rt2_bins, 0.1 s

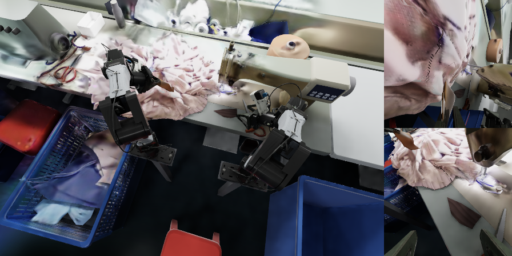R 238 -146 136, 38 78 -49, 83 -52 -19, 78. L 271 254 167, 58 -48 -65, 41 -51 75, 10. Camera -206 -34 833, 40 11 -91, 26 -97 0

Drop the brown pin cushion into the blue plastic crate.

0 126 117 122 120 130 124 28 121 149 125 137 136 142 255
